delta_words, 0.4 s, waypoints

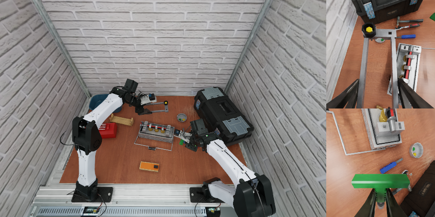R 148 765 384, -22 88 43, 40 -32 86, 19. L -82 688 571, 65 73 21, 8 21 -98, 64. Camera 886, 0 77 64, 100 -1 0

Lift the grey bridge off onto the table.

R right 39 down 56 near 41 tipnear 14 ccw 2 tipright 17 close 19 L left 18 down 54 away 84 tipnear 4 ccw 15 tipright 2 close 41
